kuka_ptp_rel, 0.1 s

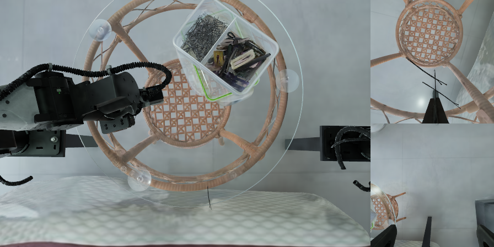R joints -12 76 98 -84 -6 -12, 271 -442 317, 48 0 -88, 1 -100 0, 94. L joints -74 82 33 -22 0 2, 76 140 15, 9 -32 -94, -97 -25 -1, 1. Camera -9 4 704, 7 2 -100, 1 -100 -2

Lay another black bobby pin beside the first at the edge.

R: GRIP(94.0)
L: PTP_REL {A1 -0.01, A2 -1.85, A3 0.01, A4 -0.06, A5 -0.04, A6 -0.01}
L: GRIP(0.0)
